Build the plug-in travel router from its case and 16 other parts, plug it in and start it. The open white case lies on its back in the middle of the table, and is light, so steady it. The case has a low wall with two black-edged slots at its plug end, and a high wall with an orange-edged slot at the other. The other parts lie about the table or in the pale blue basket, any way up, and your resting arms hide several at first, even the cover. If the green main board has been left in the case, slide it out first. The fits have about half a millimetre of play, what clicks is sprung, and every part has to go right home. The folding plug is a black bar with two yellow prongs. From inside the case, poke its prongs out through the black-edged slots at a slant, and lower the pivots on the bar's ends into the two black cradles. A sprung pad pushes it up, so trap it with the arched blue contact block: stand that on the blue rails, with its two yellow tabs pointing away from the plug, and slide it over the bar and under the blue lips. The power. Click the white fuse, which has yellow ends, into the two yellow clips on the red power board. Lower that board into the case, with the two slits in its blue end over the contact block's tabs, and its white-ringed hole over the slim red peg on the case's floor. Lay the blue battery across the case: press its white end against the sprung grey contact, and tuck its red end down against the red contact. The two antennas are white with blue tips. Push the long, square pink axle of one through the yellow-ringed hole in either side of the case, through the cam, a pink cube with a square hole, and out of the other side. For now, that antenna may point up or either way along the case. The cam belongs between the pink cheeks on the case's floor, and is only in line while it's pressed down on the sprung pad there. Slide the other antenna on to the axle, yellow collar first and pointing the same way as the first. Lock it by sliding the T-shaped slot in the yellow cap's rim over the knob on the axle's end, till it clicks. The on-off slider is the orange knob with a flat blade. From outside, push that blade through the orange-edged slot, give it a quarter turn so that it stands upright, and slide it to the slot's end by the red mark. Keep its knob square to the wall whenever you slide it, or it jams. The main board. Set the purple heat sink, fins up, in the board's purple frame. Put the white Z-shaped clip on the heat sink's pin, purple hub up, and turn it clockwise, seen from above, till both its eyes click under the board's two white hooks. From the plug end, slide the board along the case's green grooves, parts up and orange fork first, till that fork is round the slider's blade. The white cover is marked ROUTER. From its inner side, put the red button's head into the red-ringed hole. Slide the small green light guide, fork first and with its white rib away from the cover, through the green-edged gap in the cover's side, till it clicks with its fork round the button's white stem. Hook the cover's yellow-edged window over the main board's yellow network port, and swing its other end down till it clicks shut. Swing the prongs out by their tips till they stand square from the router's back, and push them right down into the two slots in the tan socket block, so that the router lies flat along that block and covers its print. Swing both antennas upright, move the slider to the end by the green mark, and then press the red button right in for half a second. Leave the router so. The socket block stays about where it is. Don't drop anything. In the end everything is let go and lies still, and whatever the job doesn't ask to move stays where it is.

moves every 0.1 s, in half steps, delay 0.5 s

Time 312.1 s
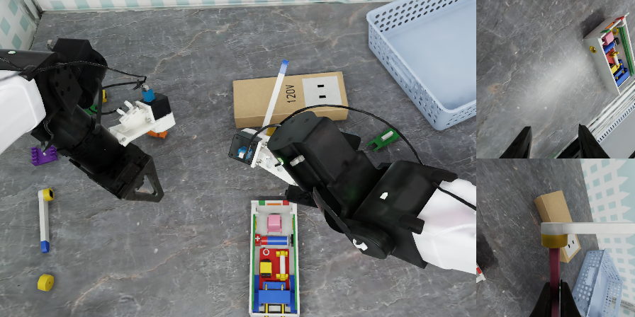C561 R508640328483564575530431565009 L452649315538591487571462441047

R448526457520474495500 L529478486500522462500
R450530459522476495500 L529476486502522462500
R452532457522476497500 L529474486502522462500
R456534458520480499500 L530470490504520460500
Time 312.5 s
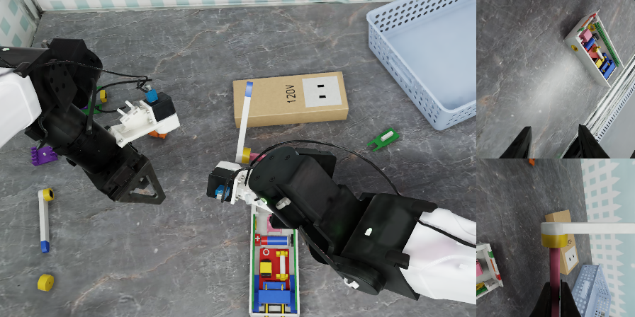C561 R499641322475558578517424562009 L454646314546587484558456431047

R466528468518484503500 L528470491502518462500
R473522477514488505500 L528474493502516464500
R477516483512490507500 L526478493500512468500
R483506489510494507500 L522484493497508472500
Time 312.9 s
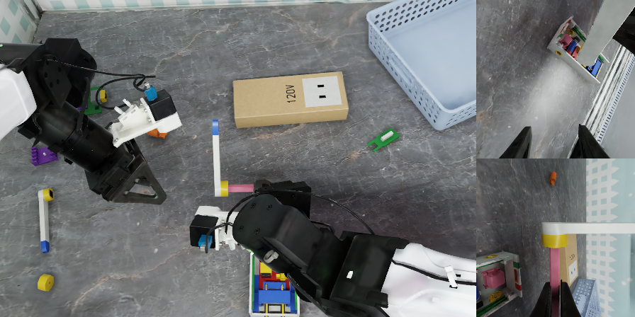C561 R492647314467554578502418557009 L456643313555582482544453423047

R490498493508496508500 L526488493497508474500
R494492496504498508500 L530492492497508474500
R496492498502500508500 L534494490497508474500
R498496498502500506500 L530496490495504476500
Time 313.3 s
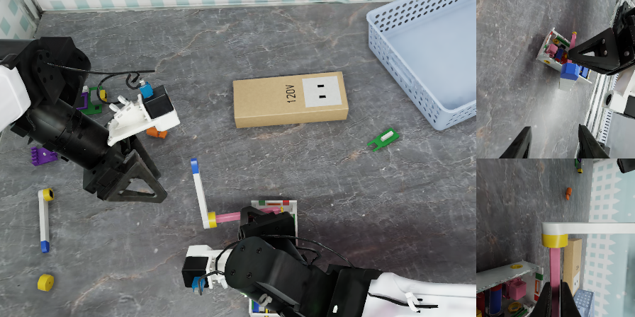C561 R487654308462550577493415552009 L458639312562576481530454416047

R500496498502500506500 L530502490493502480500
L530508490491500482500
L531512488491500484500
L530512490489498485500
